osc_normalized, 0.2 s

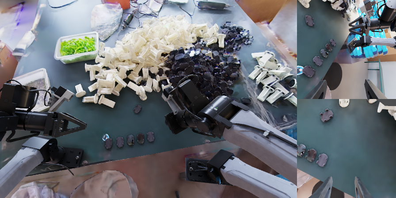R 154 -140 103, 25 34 -91, 57 -81 -14, 40. L 82 155 184, 10 -91 -39, -34 -40 85, 62. Camera -50 -91 632, 48 8 -87, 9 -99 -4

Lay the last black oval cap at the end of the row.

[0.055, 0.076, 0.003, 0.020, -0.010, -0.179, -0.24, 0.000, 0.000, 0.000, 0.000, 0.000, 0.000, -0.37]
